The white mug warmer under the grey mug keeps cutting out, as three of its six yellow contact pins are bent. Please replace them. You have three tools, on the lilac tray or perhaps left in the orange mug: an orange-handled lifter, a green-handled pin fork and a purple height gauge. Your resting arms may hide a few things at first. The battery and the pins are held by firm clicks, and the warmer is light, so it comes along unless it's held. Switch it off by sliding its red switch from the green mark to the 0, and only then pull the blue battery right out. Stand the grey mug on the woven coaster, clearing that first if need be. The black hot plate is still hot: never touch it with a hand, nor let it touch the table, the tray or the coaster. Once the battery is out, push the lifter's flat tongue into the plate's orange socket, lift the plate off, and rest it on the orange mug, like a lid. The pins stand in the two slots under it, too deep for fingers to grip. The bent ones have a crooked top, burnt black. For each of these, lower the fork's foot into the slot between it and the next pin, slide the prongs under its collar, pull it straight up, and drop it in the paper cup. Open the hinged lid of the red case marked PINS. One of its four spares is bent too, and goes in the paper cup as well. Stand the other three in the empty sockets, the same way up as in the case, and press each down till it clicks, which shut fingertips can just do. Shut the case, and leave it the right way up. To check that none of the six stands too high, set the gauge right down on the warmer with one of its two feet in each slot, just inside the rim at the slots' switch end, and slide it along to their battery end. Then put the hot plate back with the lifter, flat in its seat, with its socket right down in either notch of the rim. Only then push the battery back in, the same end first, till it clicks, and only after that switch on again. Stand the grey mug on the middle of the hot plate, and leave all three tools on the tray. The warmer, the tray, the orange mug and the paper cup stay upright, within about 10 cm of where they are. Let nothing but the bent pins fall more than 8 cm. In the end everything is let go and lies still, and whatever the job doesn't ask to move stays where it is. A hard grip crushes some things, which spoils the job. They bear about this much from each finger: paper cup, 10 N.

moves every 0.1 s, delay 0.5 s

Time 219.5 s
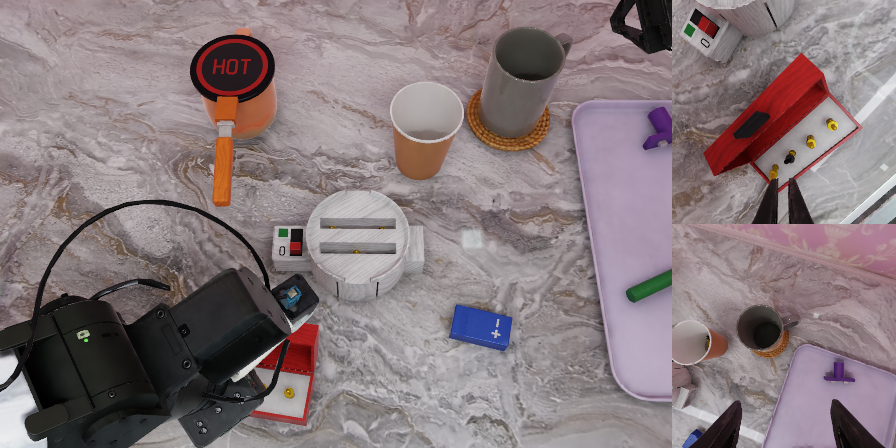C564 R563619360481582553594501533063 L467660291514595527557514419009

L506495491489528505505
L505496491489528505500
L505496490489528505500
L505496491490525504500
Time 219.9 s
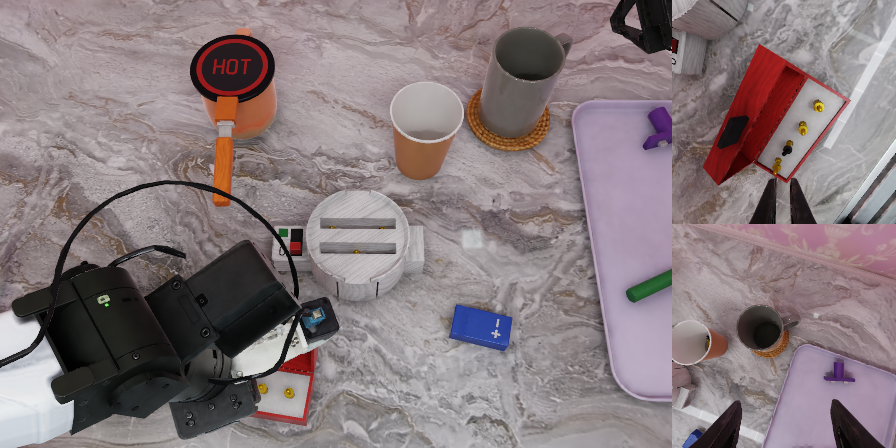C564 R563619360481582553594501533063 L467659290509598516532512406010

L505496491490521503500
L505497492492514500500
L505497492493509498500
L506497493494505496500
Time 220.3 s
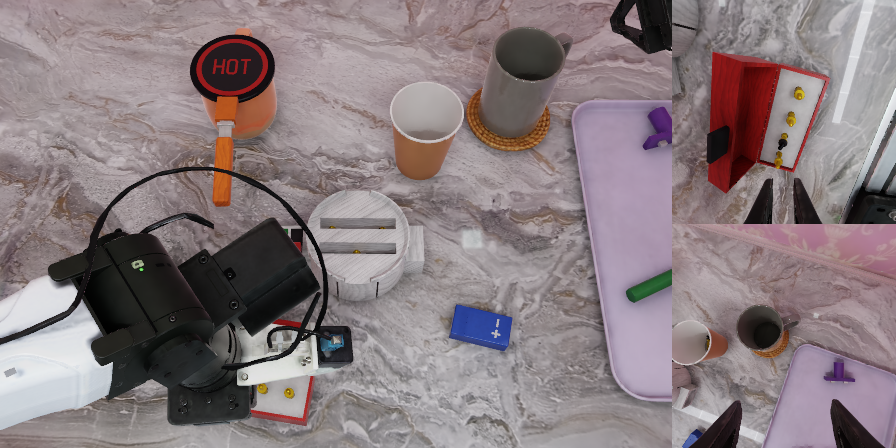C564 R563619360481582553594501533063 L467658290501600507506507400015

L507497494495502495500
L508497495496501495500
L508497496496500495500
L507497496497500496500
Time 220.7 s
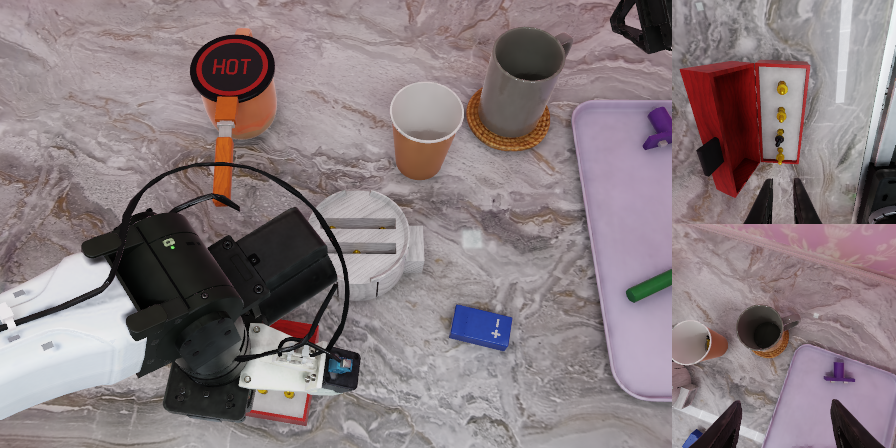C564 R563619360481582553594501533063 L466658289495600502487501401015

L505498497497500497500
L503499498
hold
hold
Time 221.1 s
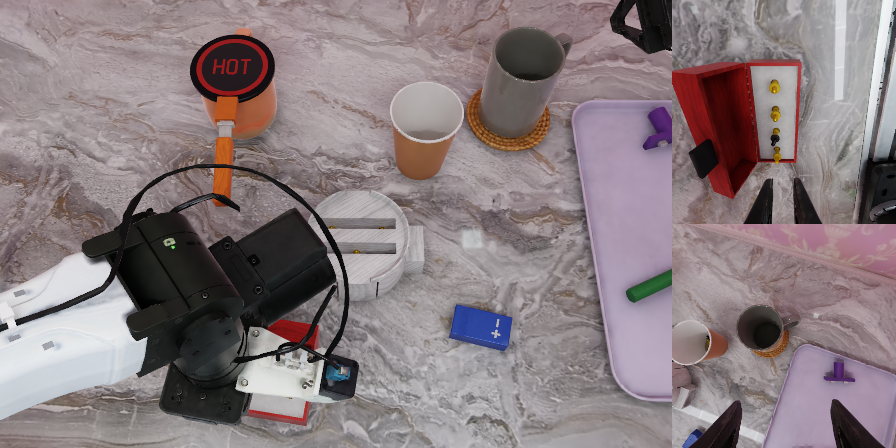C564 R563619360481582553594501533063 L466658288495600500484499401015

hold
hold
L496514504500500501506
L494525507500499501506
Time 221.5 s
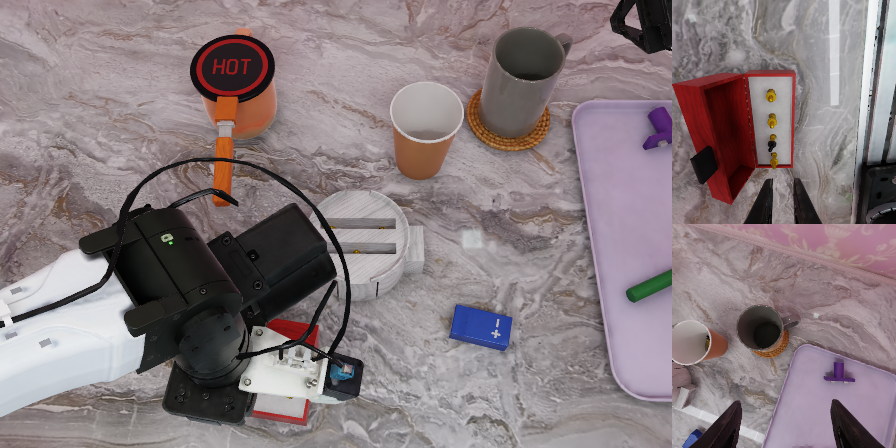C564 R563619360481582553594501533063 L468657288498600497484497401015

L493525507
L494527506499500501500
L497524506
L496525505500500500500
L496524504
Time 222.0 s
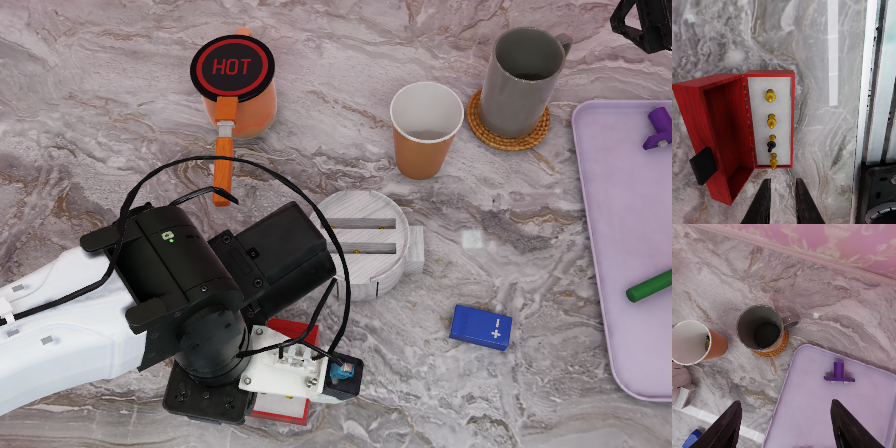C564 R563619360481582553594501533063 L468658288498600496484496401019

L498517503
L499515502
L499514501
L498515499
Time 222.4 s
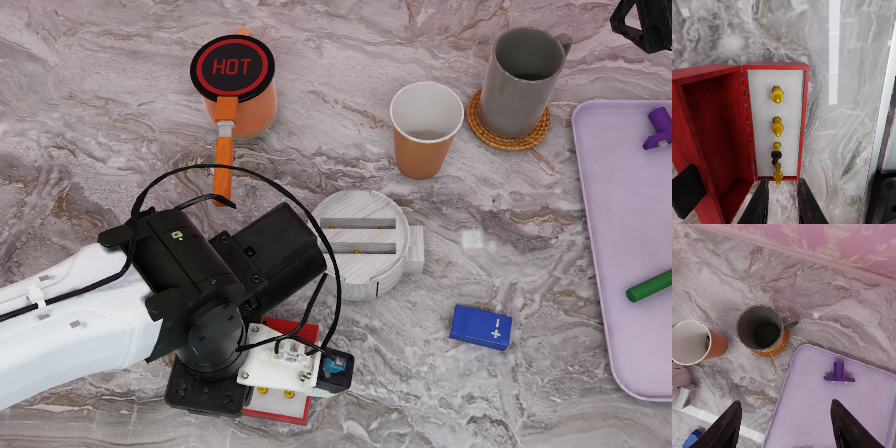C564 R563619360481582553594501533063 L466665290497600495486495401021

L497515498
L498515499
L498515499
L498512499
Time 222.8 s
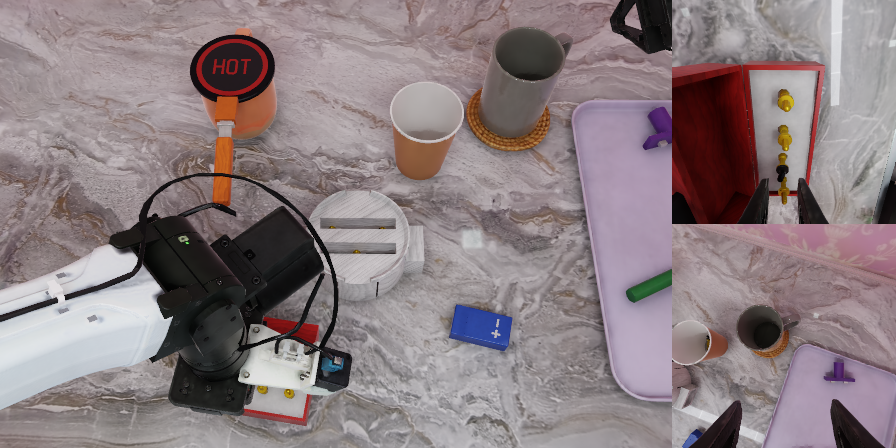C564 R563619360481582553594501533063 L465669291497600496486495401021

L497509498
L497506498
L496506497
L496506497
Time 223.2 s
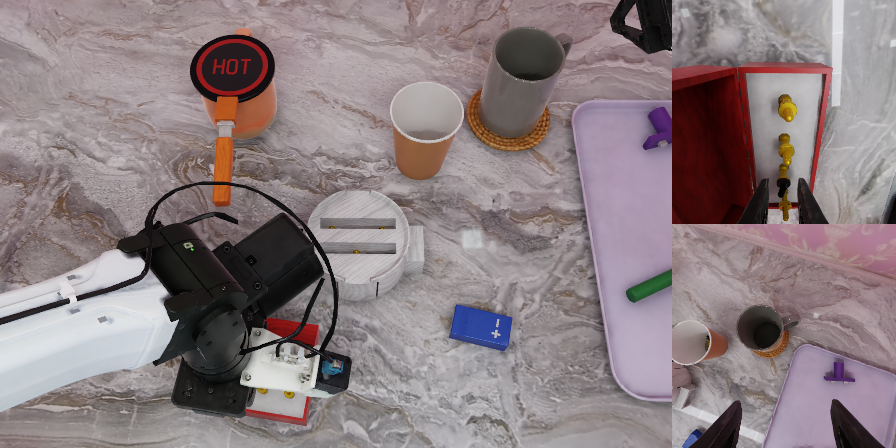C564 R563619360481582553594501533063 L465672291497600496486495401021

L496506497
L497504498
L499502499
hold
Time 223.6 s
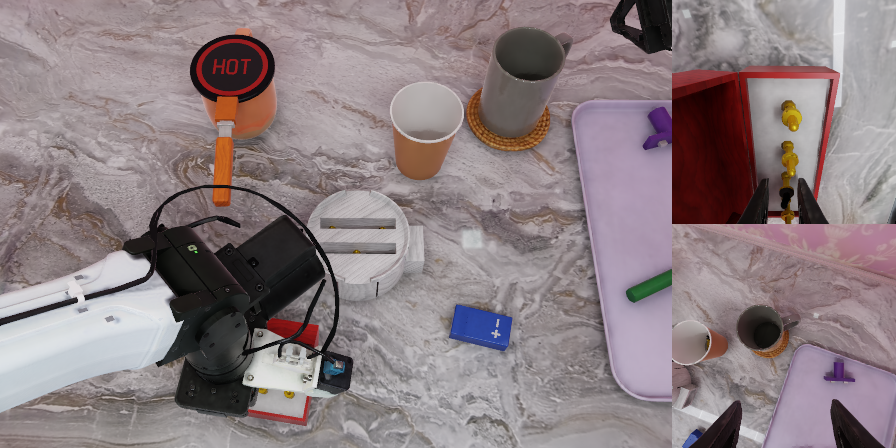C564 R563619360481582553594501533063 L466674292498600496486496401021

hold
hold
hold
L498499501
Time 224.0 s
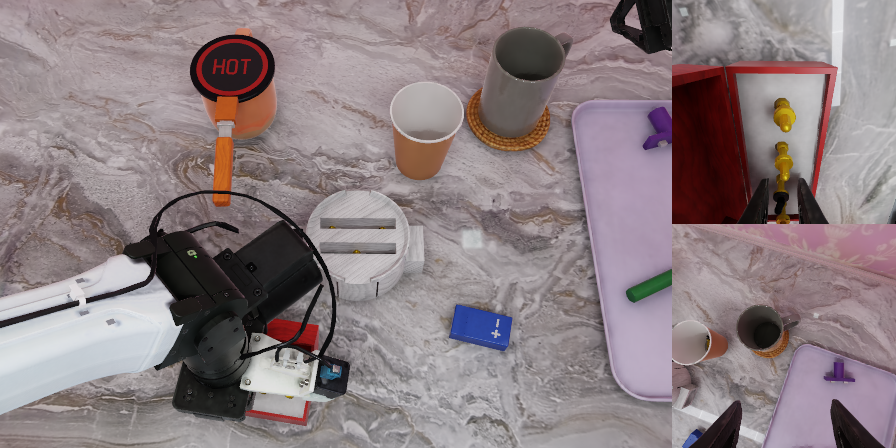C564 R563619360481582553594501533063 L465675291497600495486495401021

L497498501
L497499501
L498498500
L498498500
L499498500
L499498500
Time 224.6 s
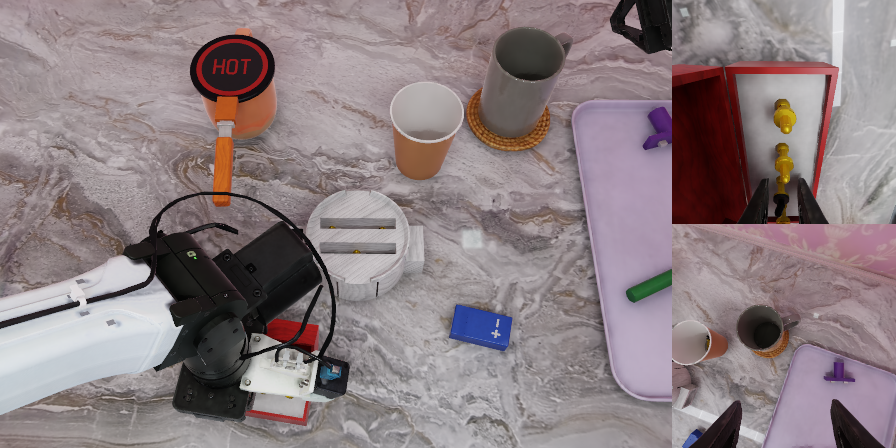C564 R563619360481582553594501533063 L465675291497600495486495401021

L499498500
L499498500
L499498500
hold
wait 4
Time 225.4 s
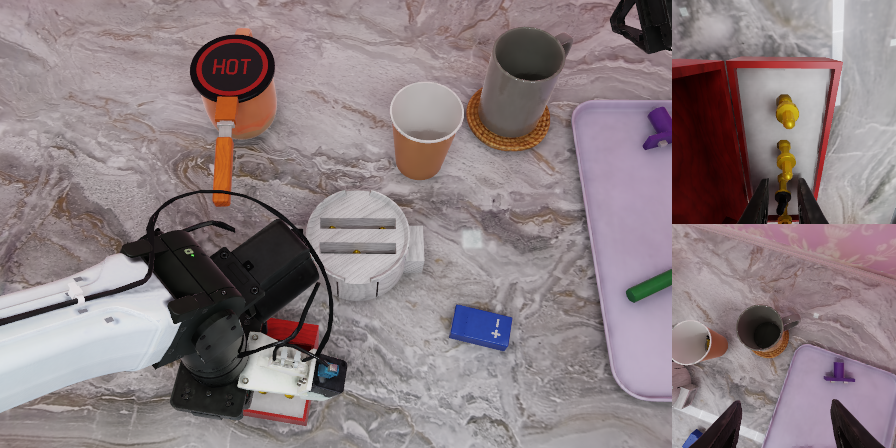C564 R563619360481582553594501533063 L464675291497600495486495401021

hold
L500500501500500501479
L500500500500500501479
L500500501500500500493
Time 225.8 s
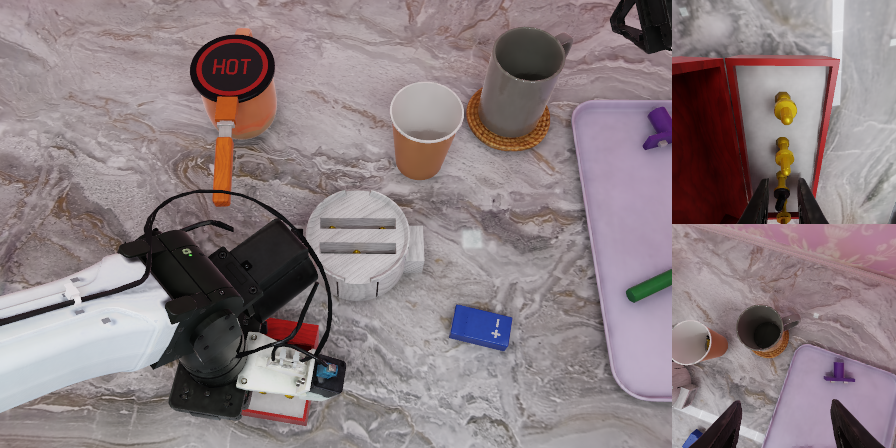C564 R563619360481582553594501533063 L464675291497600495486495401021

L501500501500500500492
L501500501500500500493
hold
hold
L501491501
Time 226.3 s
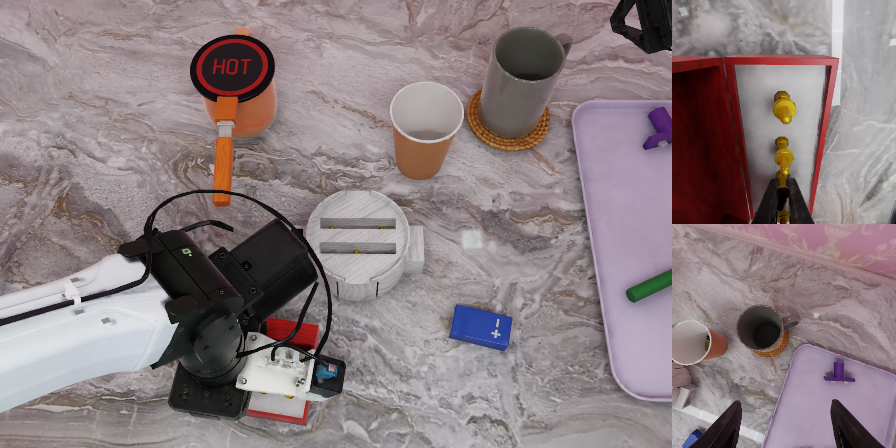C564 R563619360481582553594501533063 L464675291497600495486495401009

L501482501
L500467501
L500456500
L500447500
L498445498
L503448507501500501492
L509452517502501499492
L515467526504501498492
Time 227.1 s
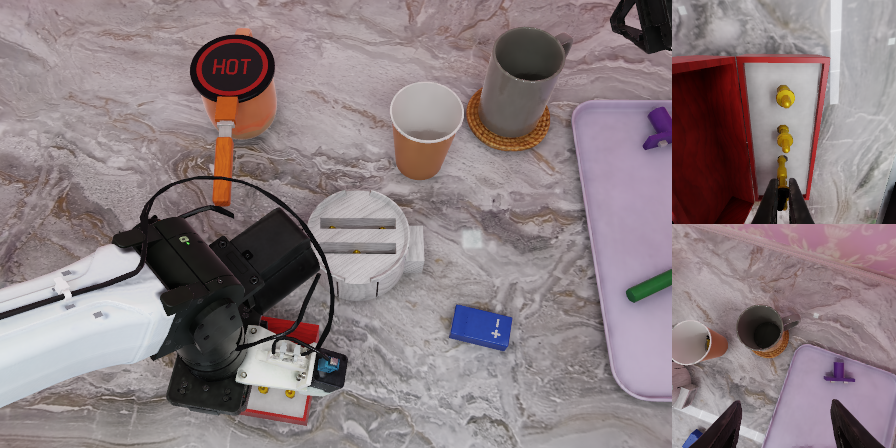C564 R563619360481582553594501533063 L465669292497600495486495401009

L518485531503501499492
L520497532503502500492
L515501523
L518499526504501498492
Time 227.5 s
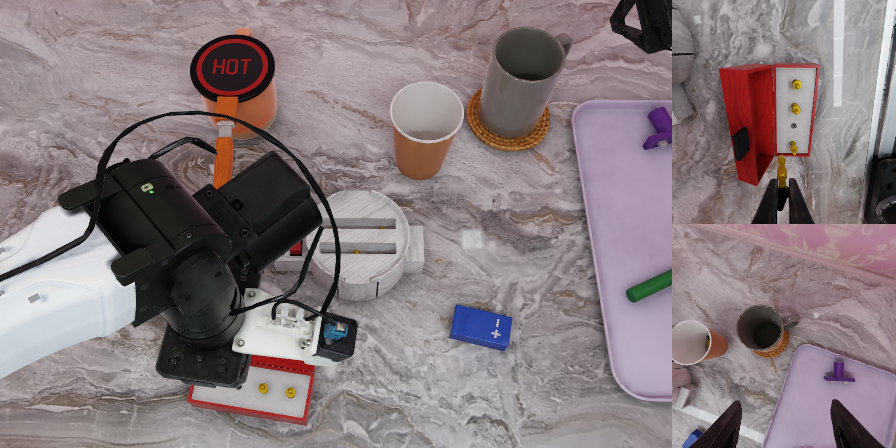C564 R563619360481582553594501533063 L468651295501600499486499401009

L521499530506501496492
L528499539507501495492
L522501531506501496492
L524500532506501495493
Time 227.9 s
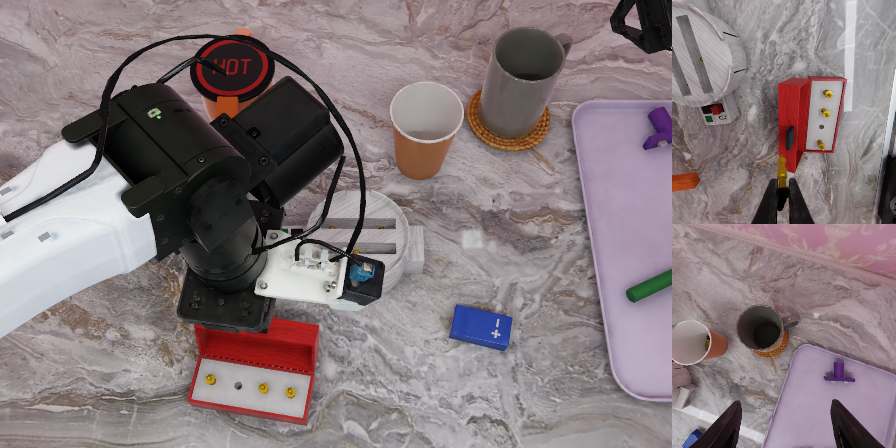C564 R563619360481582553594501533063 L474644305503600503485503401009

L525499534506501495492
L531498542508501494492
L524500533506501495492
L524501532506501495493
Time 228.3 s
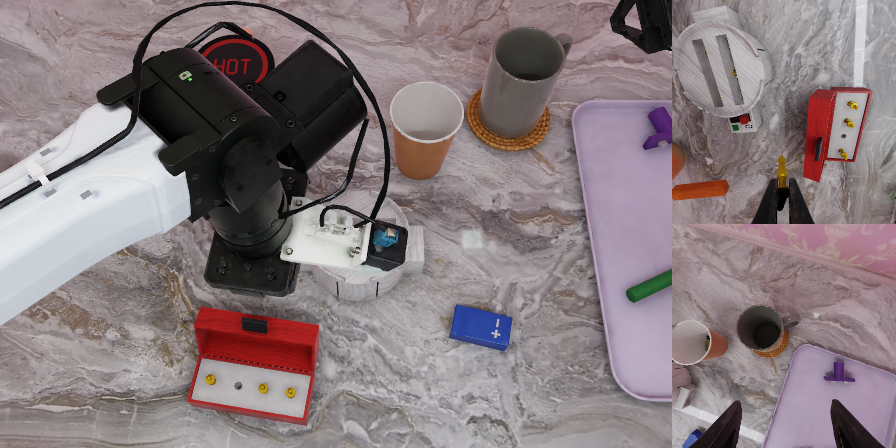C564 R563619360481582553594501533063 L479643312506600506485507401009

L525500534507502495492
L531499542508502494492
L525501532506501495493
L524501533506501495492
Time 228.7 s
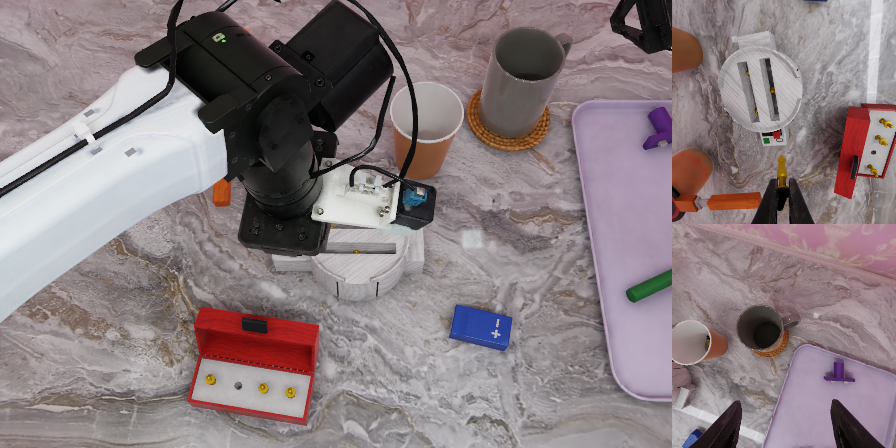C564 R563619360481582553594501533063 L486642322510599511485513402009

L526500534506501495492
L531499542508501494492
L523502531506501495492
L522507529505501496492
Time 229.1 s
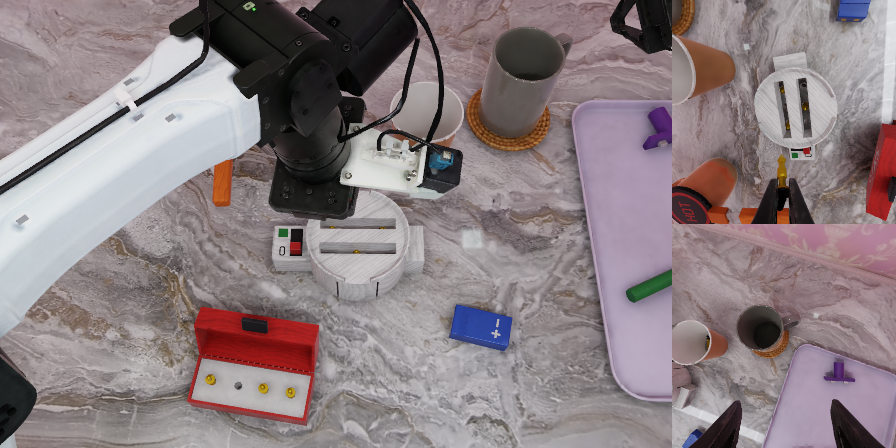C564 R563619360481582553594501533063 L492642331514598516484518403009

L522508530505501496492
L526507534506501495492
L522510529505501495492
L517508522504500496492
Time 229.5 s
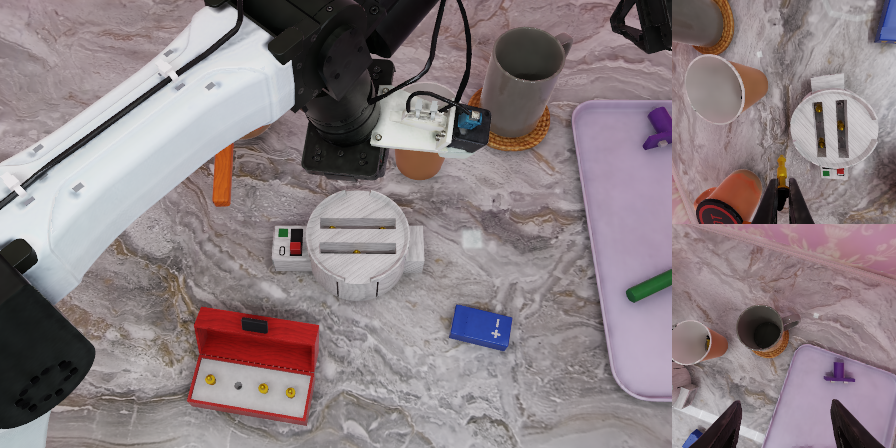C564 R563619360481582553594501533063 L500641341518596522484524404009

L515508519504500496492
L516507518505501496492
L515509517504501496492
L514509517504501496493
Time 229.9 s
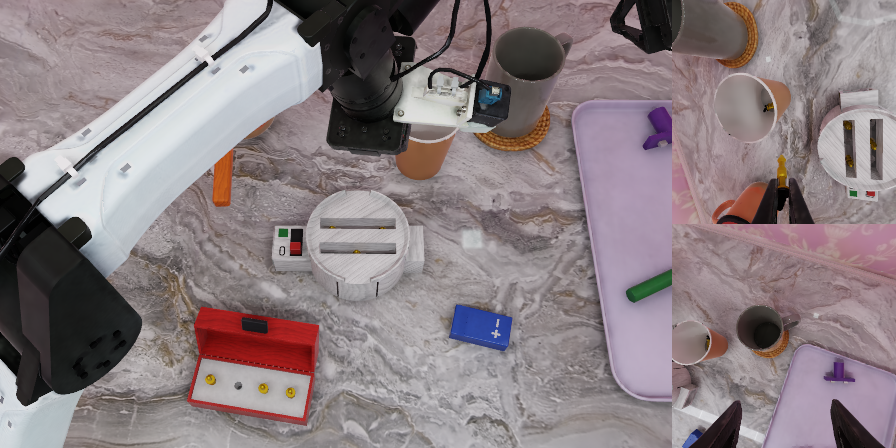C564 R563619360481582553594501533063 L505642349521594525484529405009

L514508517504500496492
L513507516504500496492
L514507516504500496492
L513507515504500496492
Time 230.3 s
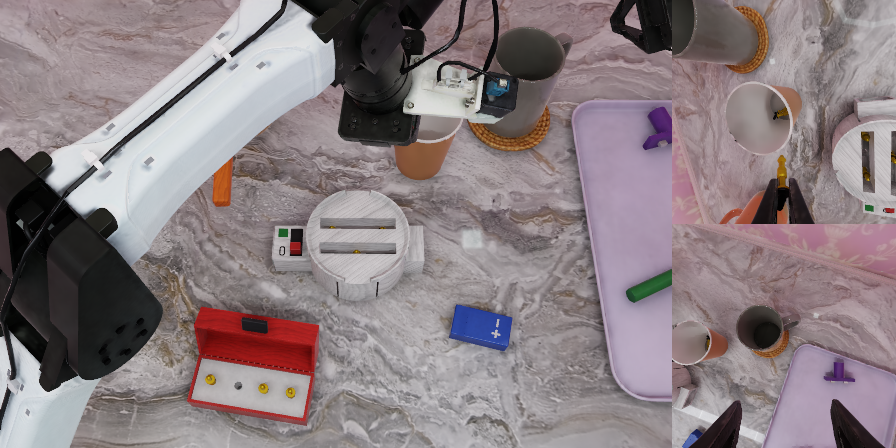C564 R563619360481582553594501533063 L508644352523594527484531406009

L512506513504500496492
L510505511503500497492
L509505510503500497493
L508505509502500498492
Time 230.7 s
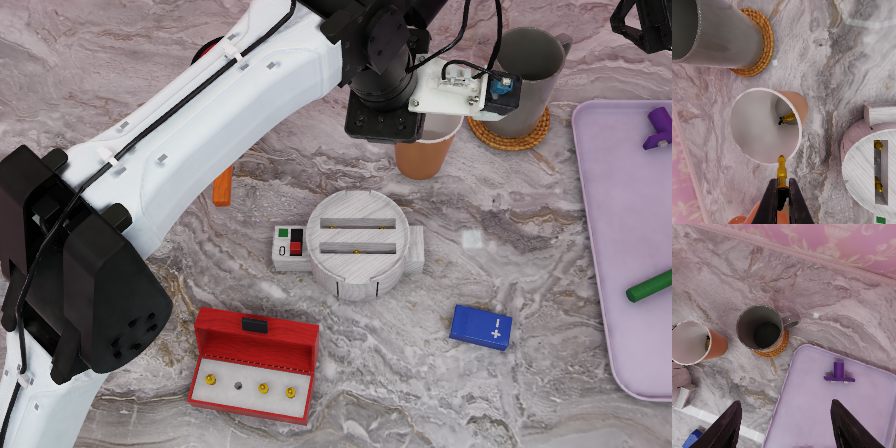C564 R563619360481582553594501533063 L509646354524593528485532407009

L508505509502500498492
L507505508502500498492
L505505506
L504503504
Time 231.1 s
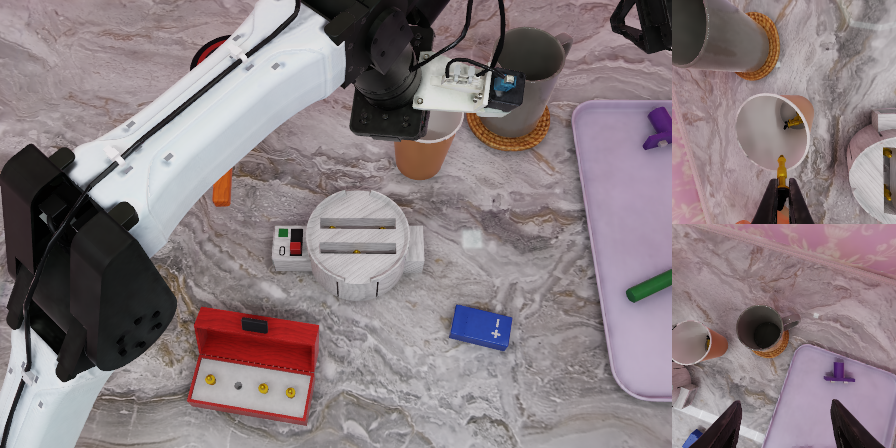C564 R563619360481582553594501533063 L510646356525592529485534407009

L502503502
L500504500
L499505499
L499505498
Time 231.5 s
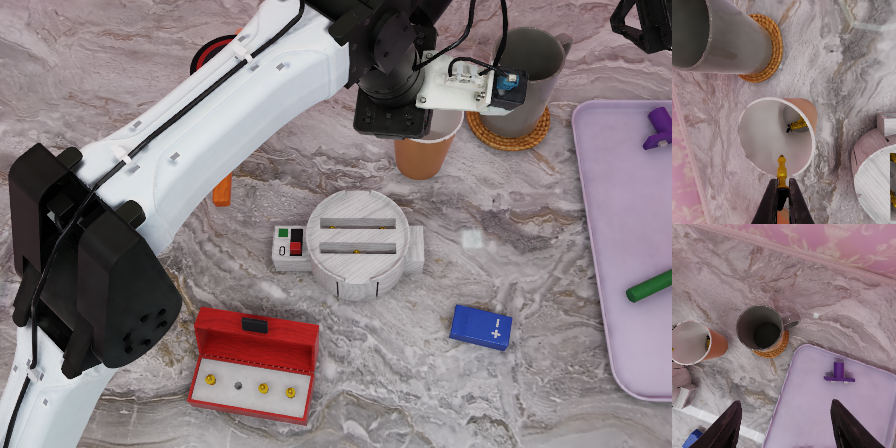C564 R563619360481582553594501533063 L512647357526592530485535407009

L499503499
L499502499
hold
hold
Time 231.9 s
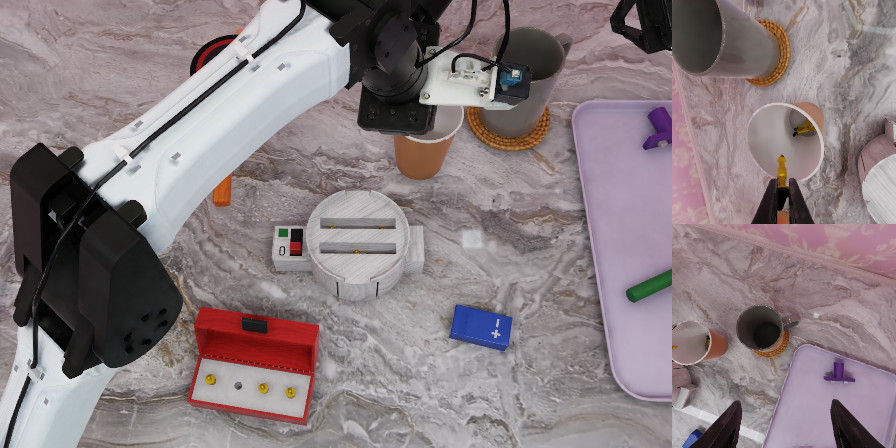C564 R563619360481582553594501533063 L513646358527591532486537408009

hold
hold
L502504503
L504508507
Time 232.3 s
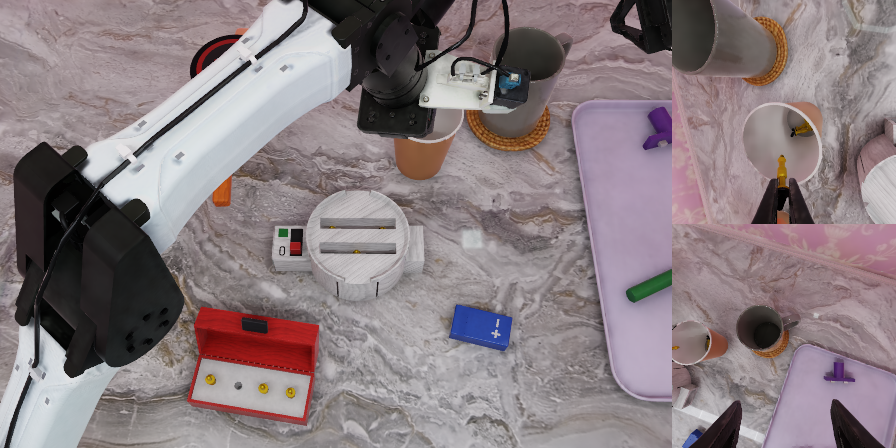C564 R563619360481582553594501533063 L512647358527591531486536408009

L506510509
L505506509
L503502505
L502499503
L503500502
L503502501
L503502501
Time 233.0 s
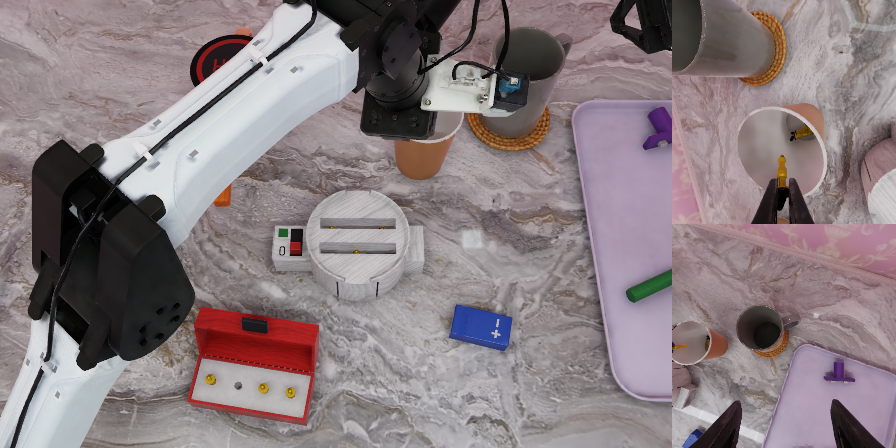C564 R563619360481582553594501533063 L513652360525592530486535407009

L503498502502501497493
L504493503502501497492
L504488503503501496493
L504485503503501496519
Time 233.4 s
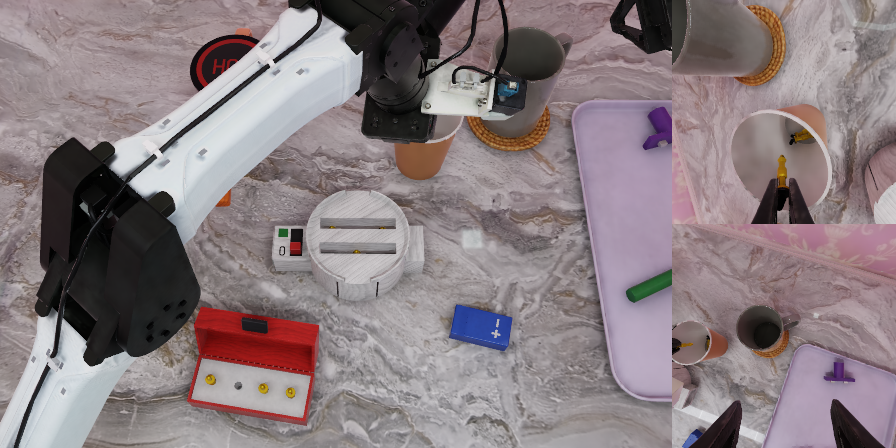C564 R563619360481582553594501533063 L513655360525592530485534407009

L504486502503501496519
L503486501502500497515
L503486500502500497500
L503486500502500497500
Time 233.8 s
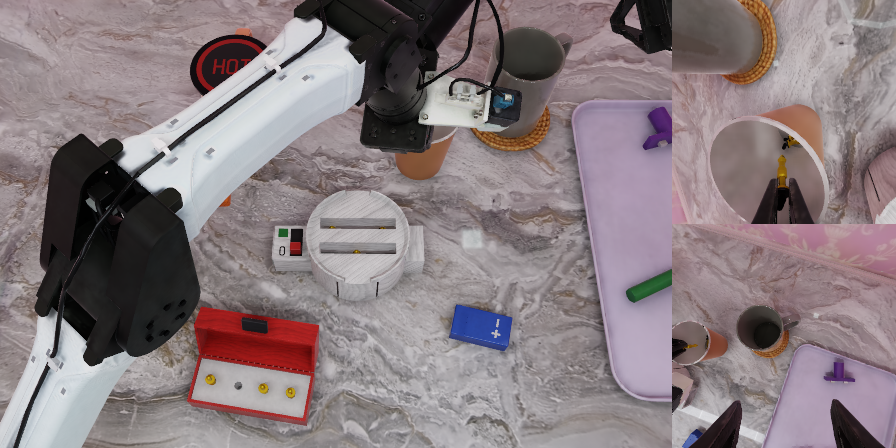C564 R563619360481582553594501533063 L513658360524593529485533407009

L503486500502500498500
L502486500502500498500
L502488500
L502490500
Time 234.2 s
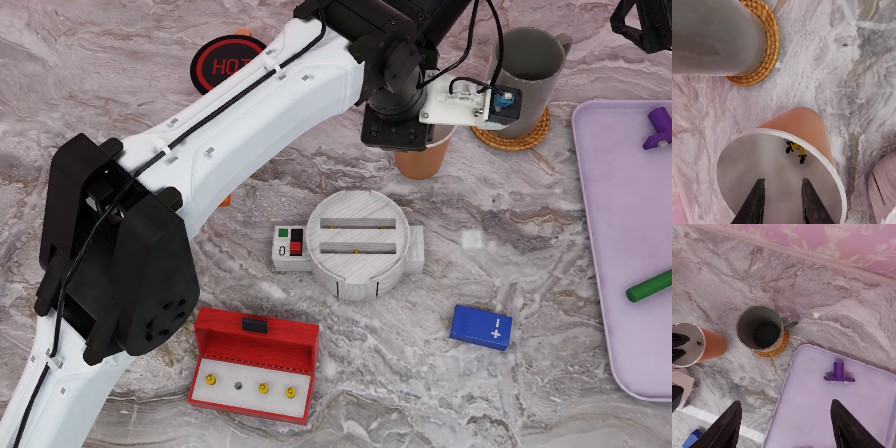C564 R563619360481582553594501533063 L513659361525592529485533407026

L502494500
L501498500
hold
hold
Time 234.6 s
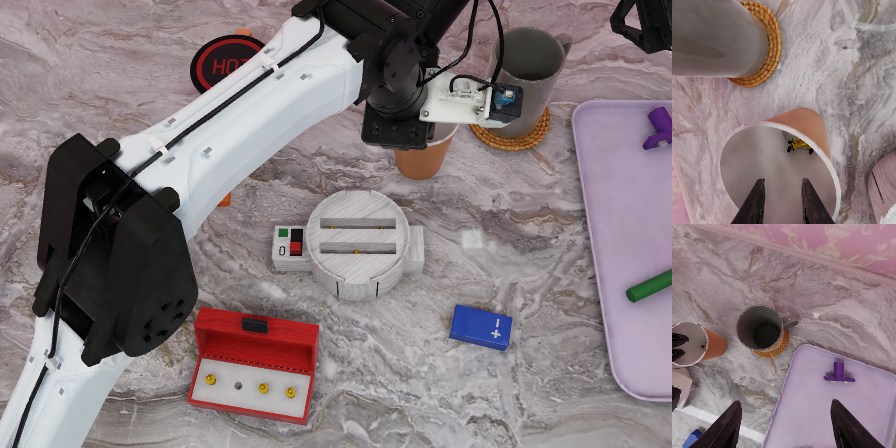C564 R563619360481582553594501533063 L513657361526592530485534407026

hold
L497488495
L494475492
L486470482498500502500
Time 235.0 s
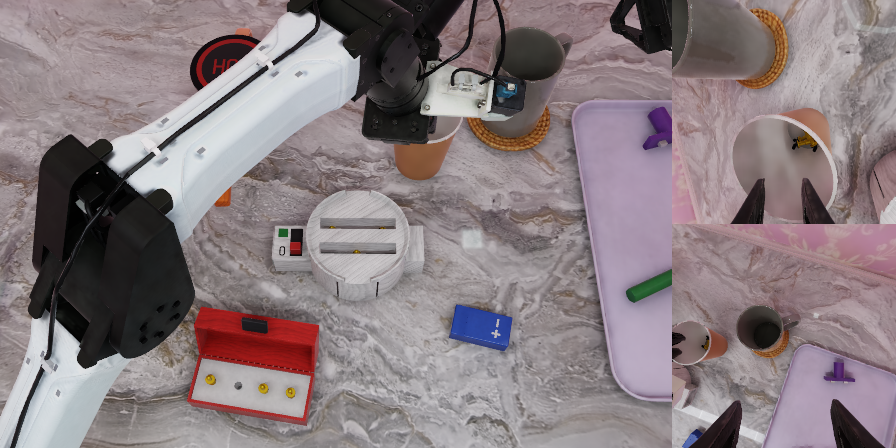C564 R563619360481582553594501533063 L514655361527591531486536408026

L479471473496500503500
L472478464494500505500
L478494471493500505500
L477510470492499506500
L476521469491499507500
L471525462490499508500
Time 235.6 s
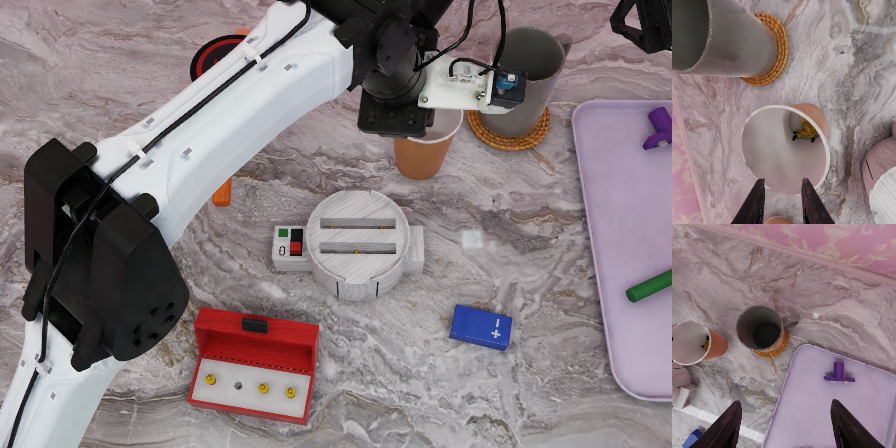C564 R563619360481582553594501533063 L512648359527591531486536408026

L480515474494499504500
L481510475496499503500
L480511474496499503500
L475516467494499505500
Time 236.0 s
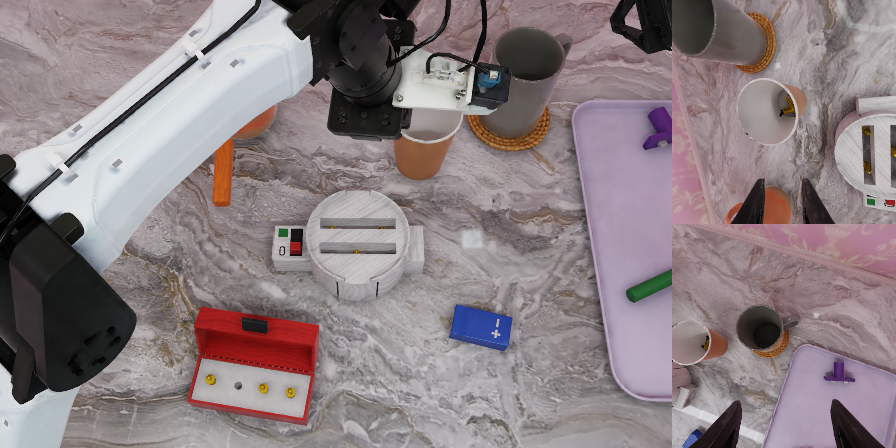C564 R563619360481582553594501533063 L504641350524593528485532406026

L481514475495499504500
L481513474495499504496
L479515471494499504500
L473518464493499505500
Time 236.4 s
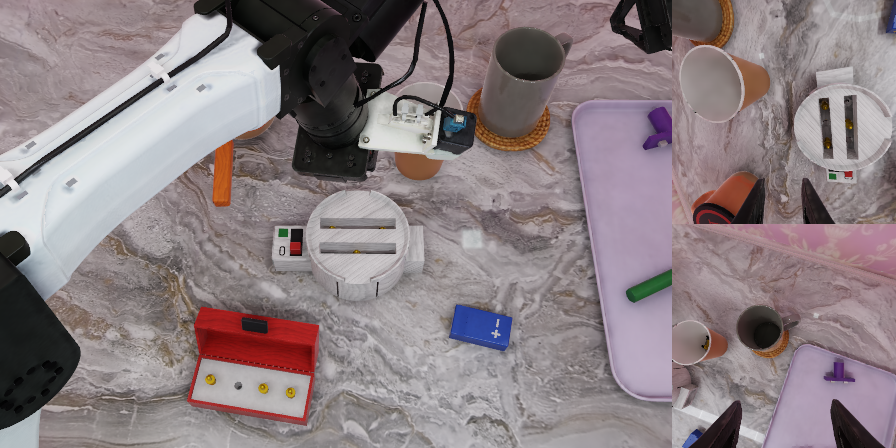C564 R563619360481582553594501533063 L496644340519596521484525404026

L480515472494499504500
L480514472494499504500
L479516469493499505500
L472520461492499507500
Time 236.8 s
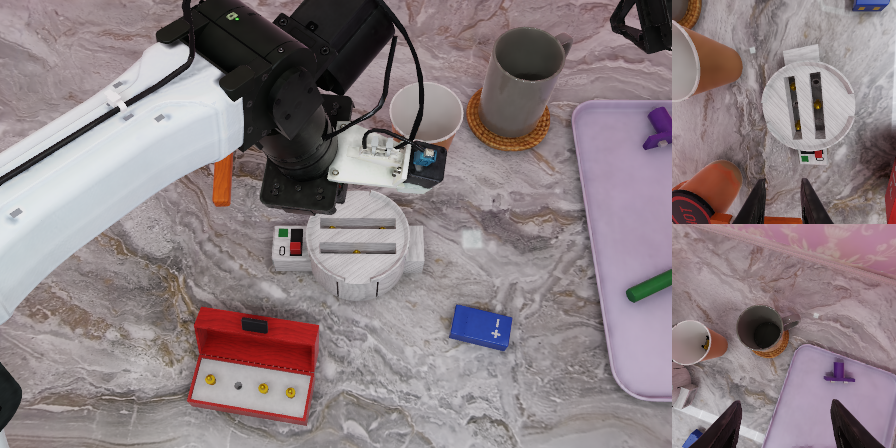C564 R563619360481582553594501533064 L489646332515597517484520403024

L478516469493499506500
L477515468493499506500
L474517467492499506500
L469520460491499508500
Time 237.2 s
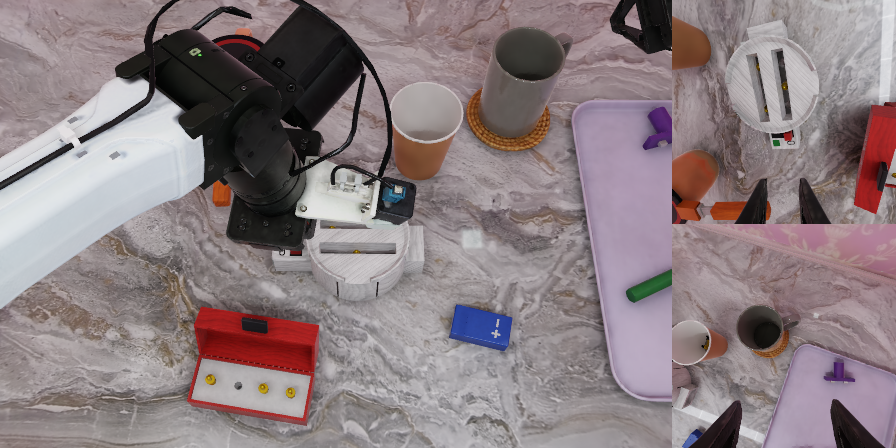C564 R563619360481582553594501533064 L481647324513598514484516403023

L475516467492499507500
L476519468492499507500
L476523468491499507500
L474526467491499508500
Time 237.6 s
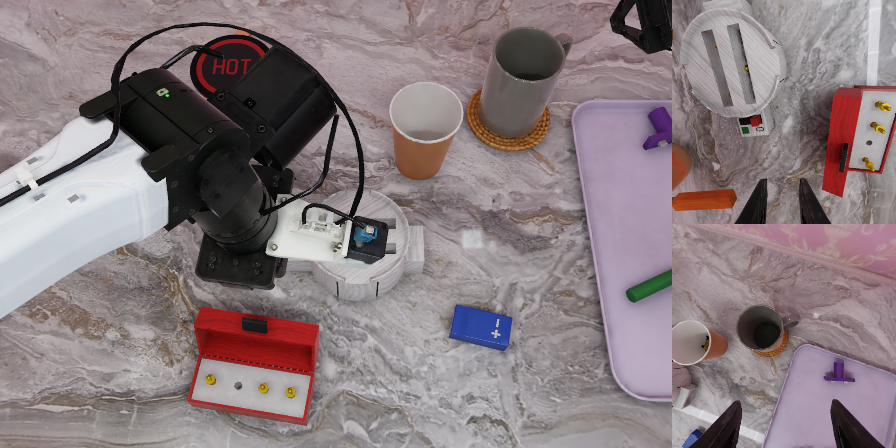C564 R563619360481582553594501533064 L475649315510599510484511402023

L477522470492499507500
L483517477493499505500
L485517481493499505495
L487518483494500505495
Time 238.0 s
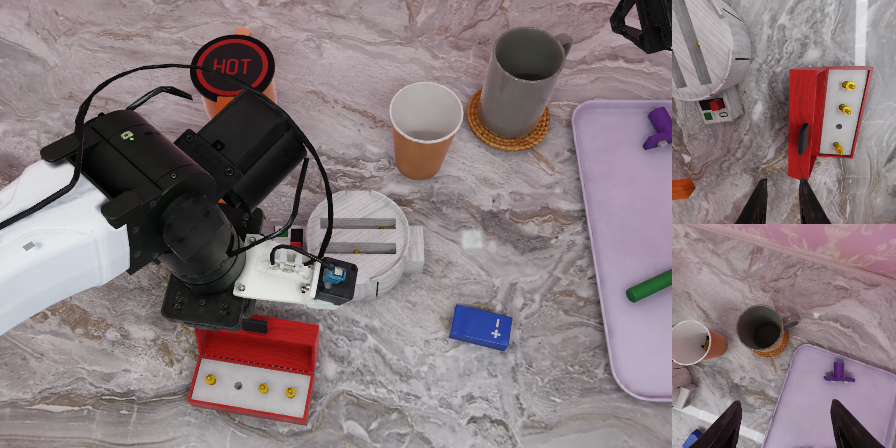C564 R563619360481582553594501533064 L468651306506600506484507401023

L487519483494500505500
L488517485494499505500
L490515487495499504500
L491515487495500504500
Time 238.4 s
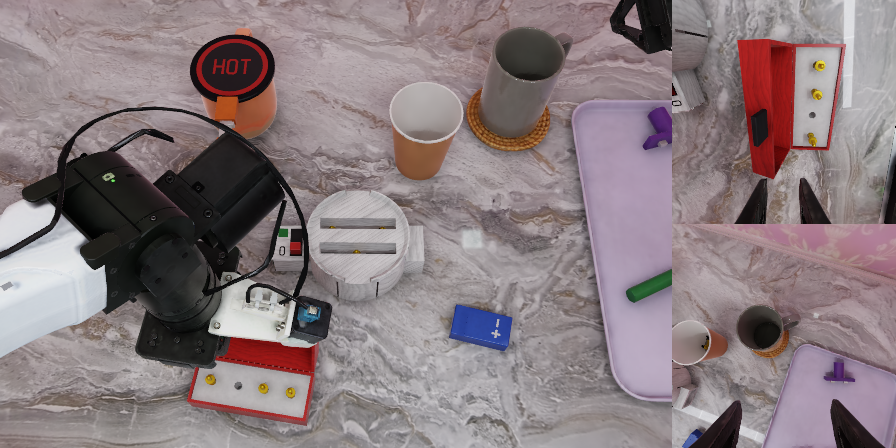C564 R563619360481582553594501533064 L462655299503600502484502401022

L490516486495500504500
L491515487495500504500
L492513489495500504500
L494511491496500503500
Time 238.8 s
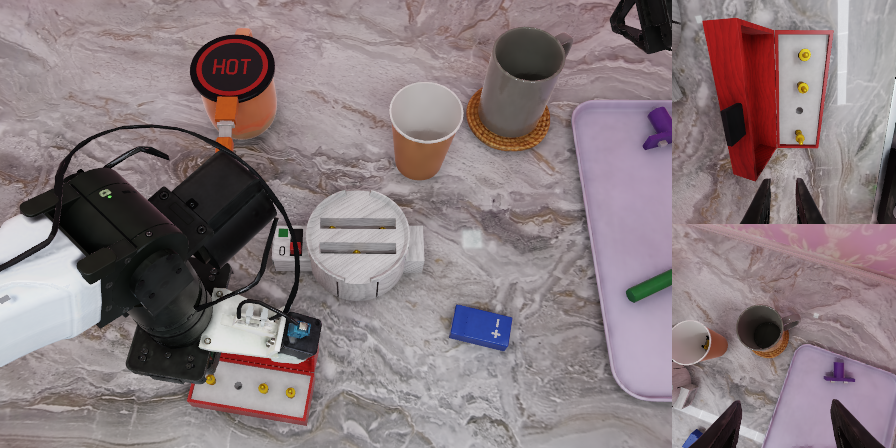C564 R563619360481582553594501533064 L460658296501600499485499401018

L495510491496500503500
L494510491496500503500
L494510491496500504500
L494510491496500504500
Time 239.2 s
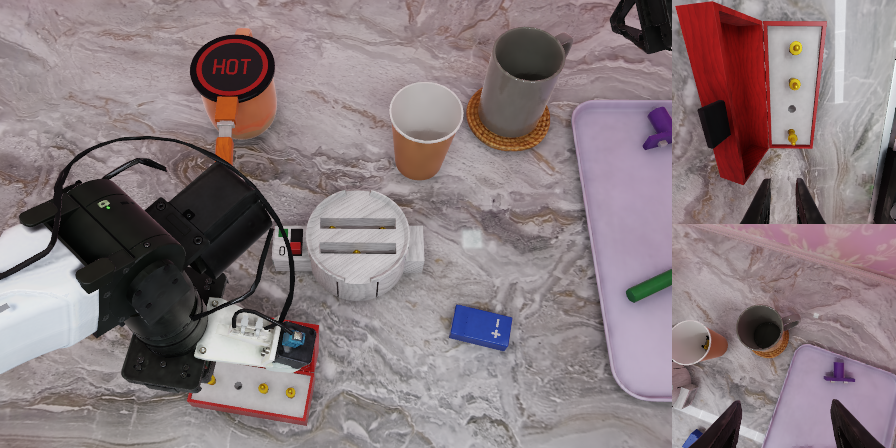C564 R563619360481582553594501533064 L458660294500600498485498401018

L495508493496500503500
L496506496497499502500
L497504498
L498504498
